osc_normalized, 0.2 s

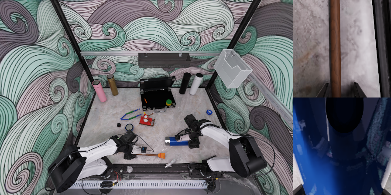R 178 -246 32, -1 -2 -100, 100 1 -1, 85. L 97 132 16, -5 -42 -91, -100 9 2, 33. Camera -131 56 876, 65 0 -76, 0 -100 -1

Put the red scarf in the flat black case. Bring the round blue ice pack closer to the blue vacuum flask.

[0.002, -0.001, 0.000, 0.004, 0.001, 0.003, -0.73, 0.000, -0.001, 0.002, 0.005, 0.014, -0.003, 0.32]
